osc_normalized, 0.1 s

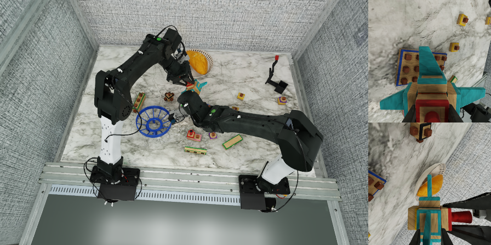R 307 9 169, 83 20 -52, 34 55 76, 20. L 380 19 173, -3 -61 -79, -7 -79 61, 31. Camera -173 11 865, 46 3 -89, 6 -100 0

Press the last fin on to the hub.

[-0.045, -0.017, 0.023, 0.007, 0.009, -0.012, 0.57, -0.034, 0.100, 0.002, 0.055, 0.024, 0.104, 1.00]
